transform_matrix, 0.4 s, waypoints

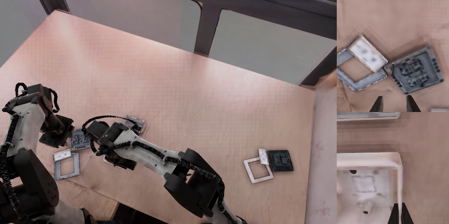R 225 132 43, 0 2 -100, -33 -94 -2, 3. L 288 343 83, -2 -2 -100, 96 -29 -2, 27. Camera 21 -5 839, 46 -1 -89, 2 -100 2
right matrix: 0.943 -0.333 -0.004 0.225 -0.333 -0.943 0.022 0.132 -0.011 -0.019 -1.000 0.043; gripper: 0.003
left matrix: 0.287 0.958 -0.023 0.288 0.958 -0.287 -0.019 0.343 -0.025 -0.017 -1.000 0.083; gripper: 0.027

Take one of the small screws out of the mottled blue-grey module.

right matrix: 0.943 -0.333 -0.012 0.222 -0.333 -0.943 -0.010 0.128 -0.008 0.013 -1.000 0.032; gripper: 0.000
left matrix: 0.287 0.958 -0.009 0.287 0.958 -0.287 -0.017 0.343 -0.019 -0.004 -1.000 0.084; gripper: 0.028
